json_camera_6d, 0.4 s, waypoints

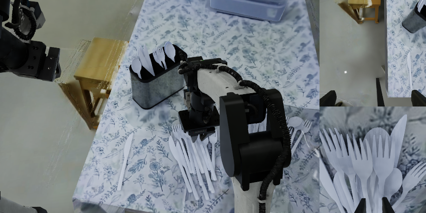R 104 86 880, 0 67 75, 98 -16 14, 20. L -265 -80 676, 7 18 98, 98 15 -10, 94. Camera 777, 0 -63 -78
{"right": {"position": [0.104, 0.086, 0.880], "rotation": [-0.214, -0.729, 0.650, 0.977, -0.163, 0.139], "gripper": 0.020}, "left": {"position": [-0.265, -0.080, 0.676], "rotation": [0.166, -0.971, 0.170, 0.983, 0.150, -0.102], "gripper": 0.094}}

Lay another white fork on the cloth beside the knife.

{"right": {"position": [0.111, 0.074, 0.882], "rotation": [-0.223, -0.747, 0.627, 0.975, -0.168, 0.147], "gripper": 0.020}, "left": {"position": [-0.265, -0.080, 0.676], "rotation": [0.166, -0.971, 0.169, 0.983, 0.151, -0.102], "gripper": 0.094}}
